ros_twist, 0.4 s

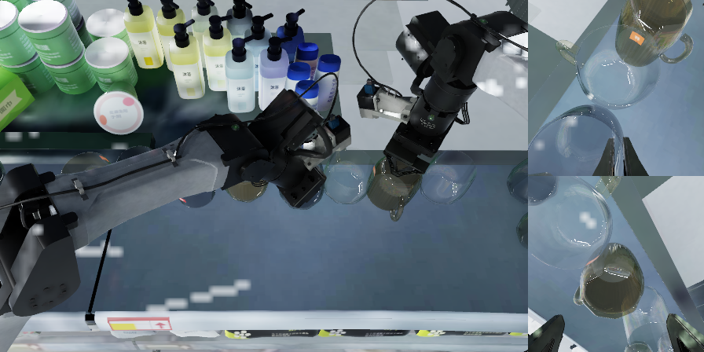R 367 -263 136, 1 1 -100, 83 -56 1, 92. L 328 -104 93, 19 -56 -80, -86 -50 15, 9. Camera -6 -1 709, 49 -2 -87, -1 -100 2

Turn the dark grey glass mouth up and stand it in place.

right_twist: {linear: {x: 0.001, y: 0.000, z: -0.002}, angular: {x: 0.00, y: -0.01, z: 0.00}}
right_gripper: {position: 0.092}
left_twist: {linear: {x: 0.000, y: 0.000, z: 0.000}, angular: {x: 0.00, y: 0.01, z: 0.00}}
left_gripper: {position: 0.000}
